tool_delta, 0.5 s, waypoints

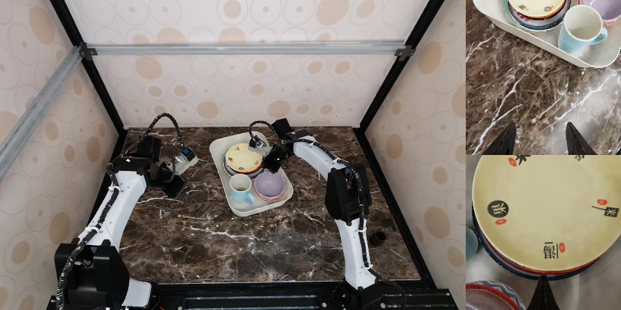R 129 823 602, -40 89 20, 48 3 88, 0. L -152 703 442, 44 83 35, 69 -5 -72, 49. Camera 894, 1 78 62, 100 -1 0

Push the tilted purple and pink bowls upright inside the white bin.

R496497399497502501550 L501500500500500500501
